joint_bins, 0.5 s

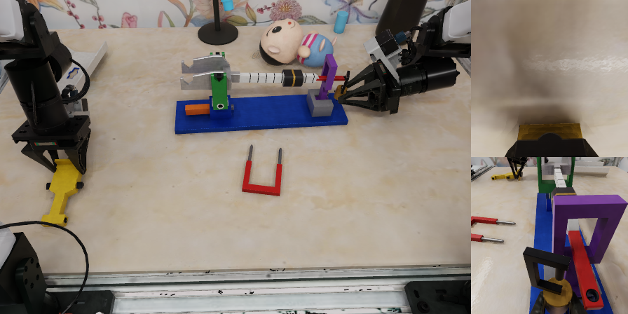R joints -7 134 87 -65 -73 -113, 387 -190 61, 1 96 -27, 100 -1 1, 19. L joints 5 104 63 -63 -1 5, 249 330 22, -24 0 -97, 0 -100 0, 43. Camera -111 36 481, 63 -1 -77, -2 -100 -1

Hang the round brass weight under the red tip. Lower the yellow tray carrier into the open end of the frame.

127 136 141 121 128 126 15 128 128 128 128 128 128 76
